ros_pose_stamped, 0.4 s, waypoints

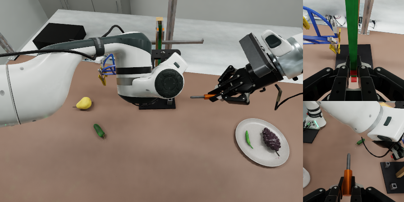R 476 -161 426, -11 68 -73, 99 16 0, 17. L 656 27 309, 72 13 -68, 16 -99 -2, 13. Camera 147 -15 839, 56 9 -82, 15 -99 0
right_pose: {position: {x: 0.4759, y: -0.1610, z: 0.4264}, orientation: {x: -0.602, y: -0.709, z: -0.239, w: 0.279}}
right_gripper: {position: 0.0172}
left_pose: {position: {x: 0.6560, y: 0.0270, z: 0.3088}, orientation: {x: -0.913, y: -0.070, z: -0.400, w: 0.039}}
left_gripper: {position: 0.0134}

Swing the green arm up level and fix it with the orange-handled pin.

right_pose: {position: {x: 0.5258, y: -0.1514, z: 0.4789}, orientation: {x: -0.587, y: -0.719, z: -0.272, w: 0.254}}
right_gripper: {position: 0.0000}
left_pose: {position: {x: 0.5909, y: 0.0159, z: 0.3611}, orientation: {x: -0.910, y: -0.073, z: -0.406, w: 0.031}}
left_gripper: {position: 0.0000}
